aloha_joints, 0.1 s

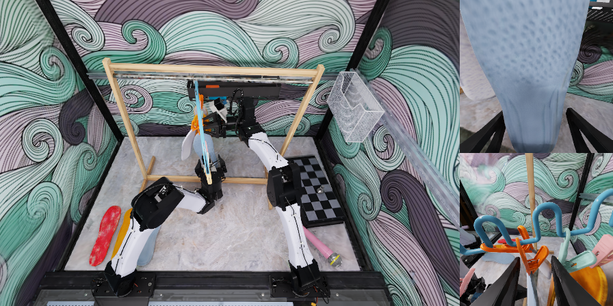R joints 19 138 131 5 -77 -2, 491 47 322, -10 99 -1, 99 10 0, 43. L joints -44 132 69 62 -56 -9, 474 32 131, 98 20 -1, 20 -97 16, 85. Camera -129 -61 880, 65 0 -76, 0 -100 0
[-0.776, 2.301, 1.205, 1.083, -0.981, -0.165, 0.92, 0.330, 2.417, 2.285, 0.092, -1.338, -0.036, 0.46]

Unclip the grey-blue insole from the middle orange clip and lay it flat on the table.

[-0.782, 2.301, 1.207, 1.053, -0.998, -0.174, 0.92, 0.330, 2.417, 2.285, 0.092, -1.338, -0.036, 0.47]
